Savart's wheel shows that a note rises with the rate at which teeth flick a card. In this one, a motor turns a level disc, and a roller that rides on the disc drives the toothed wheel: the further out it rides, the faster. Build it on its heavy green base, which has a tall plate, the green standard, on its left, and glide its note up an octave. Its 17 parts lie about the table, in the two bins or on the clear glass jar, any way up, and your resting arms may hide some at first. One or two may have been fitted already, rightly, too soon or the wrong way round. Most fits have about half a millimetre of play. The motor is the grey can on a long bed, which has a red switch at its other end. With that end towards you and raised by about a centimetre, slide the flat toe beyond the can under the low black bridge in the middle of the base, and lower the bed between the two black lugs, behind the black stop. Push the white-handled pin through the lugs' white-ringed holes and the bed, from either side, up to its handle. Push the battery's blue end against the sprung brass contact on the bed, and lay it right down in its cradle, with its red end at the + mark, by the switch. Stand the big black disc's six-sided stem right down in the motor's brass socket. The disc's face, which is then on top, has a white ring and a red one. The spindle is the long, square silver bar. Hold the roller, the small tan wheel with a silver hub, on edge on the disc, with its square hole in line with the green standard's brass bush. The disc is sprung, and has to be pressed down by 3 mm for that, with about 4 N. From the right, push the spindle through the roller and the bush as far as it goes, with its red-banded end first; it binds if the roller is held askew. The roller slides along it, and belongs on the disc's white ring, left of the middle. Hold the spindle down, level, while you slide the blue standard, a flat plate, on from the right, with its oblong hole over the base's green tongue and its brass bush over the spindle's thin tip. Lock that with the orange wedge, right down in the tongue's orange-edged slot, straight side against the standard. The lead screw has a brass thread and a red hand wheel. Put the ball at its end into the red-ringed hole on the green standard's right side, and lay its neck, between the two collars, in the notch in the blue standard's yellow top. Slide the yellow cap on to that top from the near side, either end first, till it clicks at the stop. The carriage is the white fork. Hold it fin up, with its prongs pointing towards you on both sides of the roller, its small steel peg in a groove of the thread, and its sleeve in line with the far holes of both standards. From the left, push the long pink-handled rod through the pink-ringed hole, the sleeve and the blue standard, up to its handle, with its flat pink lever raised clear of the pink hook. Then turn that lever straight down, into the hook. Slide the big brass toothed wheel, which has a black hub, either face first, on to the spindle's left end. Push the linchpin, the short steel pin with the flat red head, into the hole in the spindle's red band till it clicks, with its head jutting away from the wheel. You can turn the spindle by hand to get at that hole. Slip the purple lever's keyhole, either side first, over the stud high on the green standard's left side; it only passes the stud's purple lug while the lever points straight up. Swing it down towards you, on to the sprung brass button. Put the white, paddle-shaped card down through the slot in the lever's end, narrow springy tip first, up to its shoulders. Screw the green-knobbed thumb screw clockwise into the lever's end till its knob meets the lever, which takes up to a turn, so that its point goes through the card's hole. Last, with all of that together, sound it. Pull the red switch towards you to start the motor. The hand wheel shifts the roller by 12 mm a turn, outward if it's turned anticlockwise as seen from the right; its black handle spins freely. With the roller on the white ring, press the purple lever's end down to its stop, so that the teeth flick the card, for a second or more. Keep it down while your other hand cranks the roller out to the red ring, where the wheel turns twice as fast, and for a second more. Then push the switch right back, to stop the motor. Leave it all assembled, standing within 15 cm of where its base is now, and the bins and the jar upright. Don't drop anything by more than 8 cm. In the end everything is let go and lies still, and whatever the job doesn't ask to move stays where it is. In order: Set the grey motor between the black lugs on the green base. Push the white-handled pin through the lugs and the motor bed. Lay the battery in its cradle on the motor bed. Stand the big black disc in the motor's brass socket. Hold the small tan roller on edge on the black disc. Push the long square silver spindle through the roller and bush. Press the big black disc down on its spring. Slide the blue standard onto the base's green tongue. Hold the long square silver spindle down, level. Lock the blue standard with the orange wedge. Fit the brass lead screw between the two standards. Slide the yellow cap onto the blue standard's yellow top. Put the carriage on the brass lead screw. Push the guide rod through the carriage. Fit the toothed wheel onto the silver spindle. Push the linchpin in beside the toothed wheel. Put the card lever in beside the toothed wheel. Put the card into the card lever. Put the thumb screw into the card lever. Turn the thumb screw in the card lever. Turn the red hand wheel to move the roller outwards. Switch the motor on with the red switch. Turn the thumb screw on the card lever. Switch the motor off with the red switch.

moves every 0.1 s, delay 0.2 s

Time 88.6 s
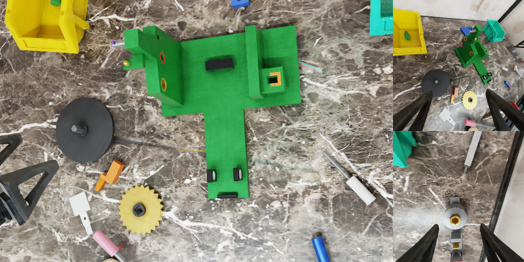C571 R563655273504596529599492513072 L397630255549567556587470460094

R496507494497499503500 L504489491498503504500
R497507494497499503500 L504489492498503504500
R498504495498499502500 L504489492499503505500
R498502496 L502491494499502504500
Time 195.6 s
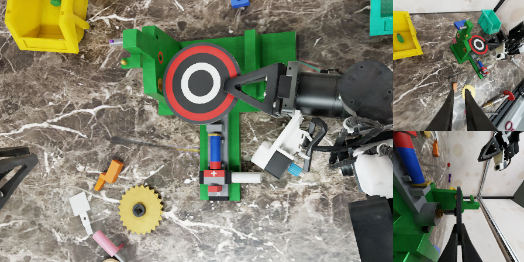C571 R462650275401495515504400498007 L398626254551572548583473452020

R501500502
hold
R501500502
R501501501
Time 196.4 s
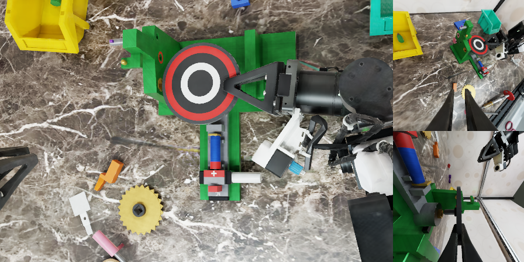C571 R463650275401495513504400499007 L398626254551572548583473452020

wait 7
R501502500
R502504501500501500494
R502504501
R502503501
R502501501
hold
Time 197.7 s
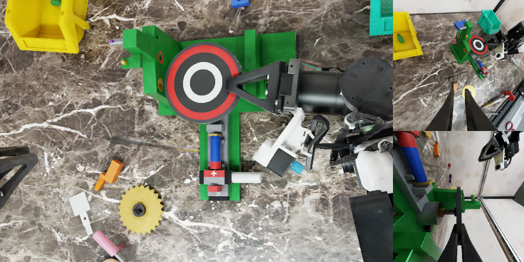C571 R463651275401496514504400500007 L398626254551572548583473452020

R501502501
R500504500
R500504500
R500502500
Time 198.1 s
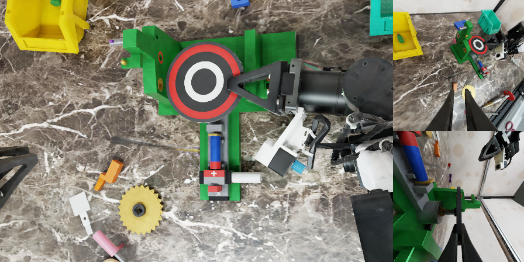C571 R463651275401496514504400499007 L398626254551572548583473452020

hold
hold
R500502500
R500505500
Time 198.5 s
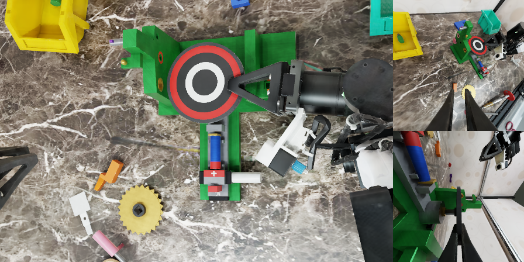C571 R463652275401495514504400499007 L398626254551572548583473452019

R500506500
R500508500
R500509500
R500511500
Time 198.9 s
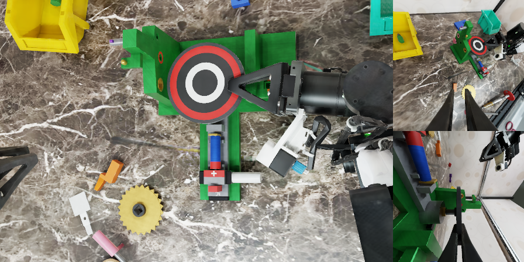C571 R463652275401495514505400497007 L398626254551572548583473452019

R500509500
R500508501
R499506501
R500505501
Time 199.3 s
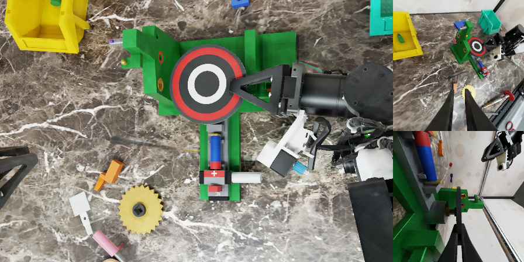C571 R463655275401495514505400497007 L398626254551572548583473452019

R500503501
R500503501
R500503501
R500503501
R500503501
R500503501
R500502501
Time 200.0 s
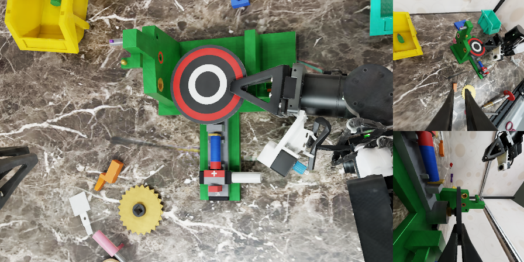C571 R463656275401495514505400498007 L398626254551572548583473452019

hold
hold
hold
hold
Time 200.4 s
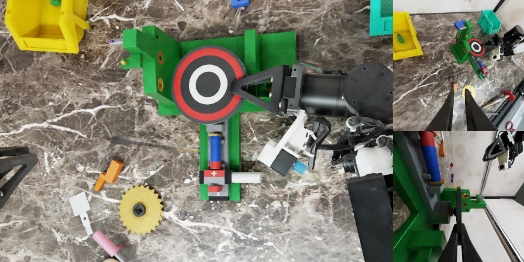C571 R463656275401495514504400499007 L398626254551572548583473452019

hold
hold
R500499500500500500514
R500499500500500500509
R500499500500500500507
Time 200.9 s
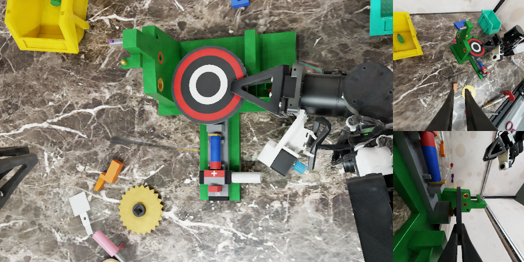C571 R463656275401496514504400500007 L398626254551572548583473452019

hold
hold
hold
hold
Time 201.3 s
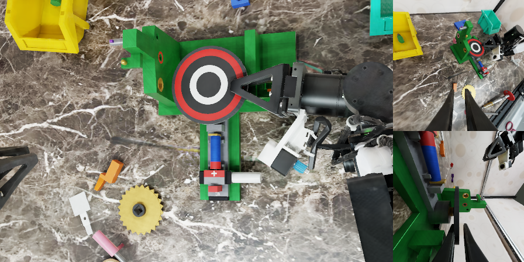C571 R463656275401496514504400500016 L398626254551572548583473452019

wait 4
R514499498
R528499497
R536493490
R536485482
R513466472497500501500
R493447468493502501500
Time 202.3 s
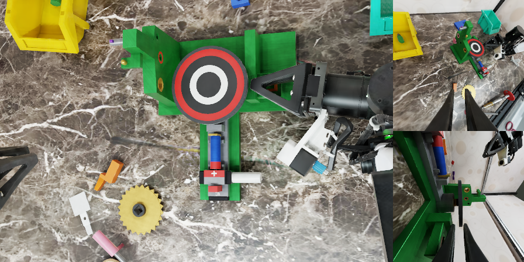C571 R472658275402497518504400503016 L398626254551572548583473452019

R483443468488505501500
R479450470483507501500
R484468476478510501540
R488482479473512500540
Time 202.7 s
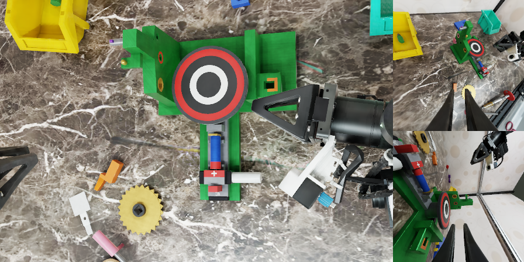C571 R472643265402496519505400508016 L398626254551572548583473452019

R491489483472512500538
R492490484473512500517
R494493487474512501509
R495497487473512501500
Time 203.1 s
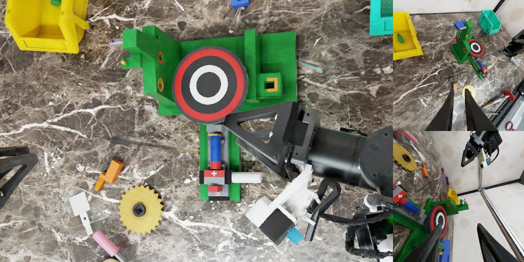C571 R467633256404501529508405530071 L398626254551572548583473452019

R496499488473512501500
R496499489473512501500
R496500490474512501500
R497501491474512501500
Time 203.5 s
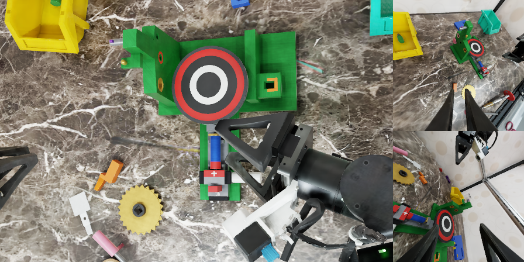C571 R465630252408508539514415550071 L398626254551572548583473452019

R497504492474512502500
R498504493474512502500
R497505493474512502500
R497503493474511502500
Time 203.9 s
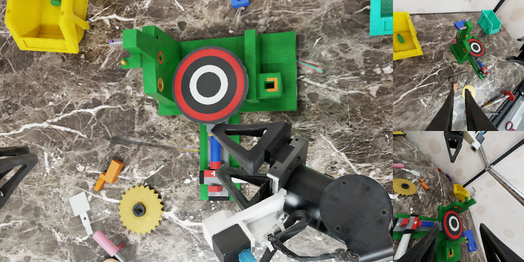C571 R463629250412514545521427565071 L398626254551572548583473452019

R497500494476511503500
R496497496477512503500
R494492498478512503500
R493489499479512504500
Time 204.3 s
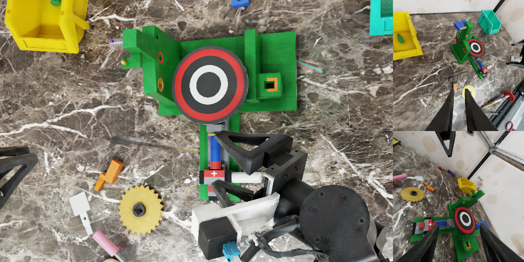C571 R462632248417526549529446579071 L398626254551572548583473452019

R493489499479512504500
R493491498479512503500
R493490496479512503500
R492489496480511503500
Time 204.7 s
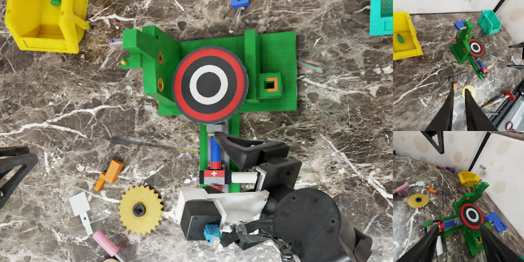C571 R460631247422537551540468586071 L398626254551572548583473452019

R495489497485509503500
R494489497487508503500
R494489497487508502500
R491488496488507502500
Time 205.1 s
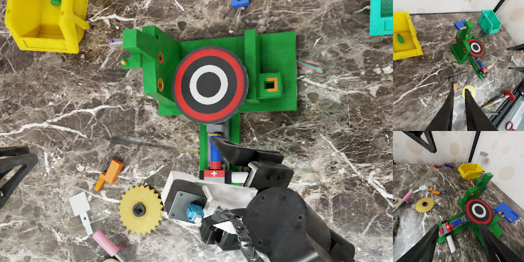C571 R458631246427546550549485586071 L398626254551572548583473452019

R493487498493505502500
R496491499496504502500
R497493500499502502500
R496491500
